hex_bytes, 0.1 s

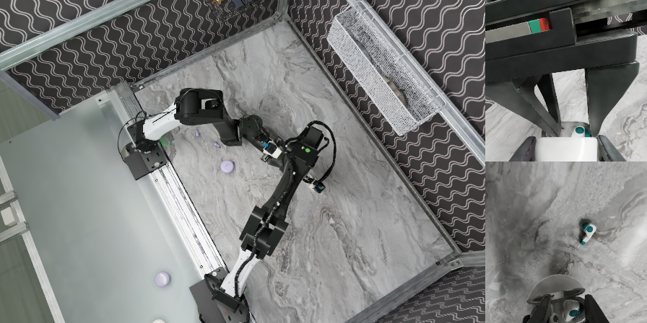R 174 1150 339, 3 99 14, -72 12 -69, 27. L 161 1155 360, 78 5 -63, -61 29 -73, 49. Camera 1238, 0 95 30, 100 0 0

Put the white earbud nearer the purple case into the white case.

8298087A681A7FD806B2B80E80C80C800800800F03
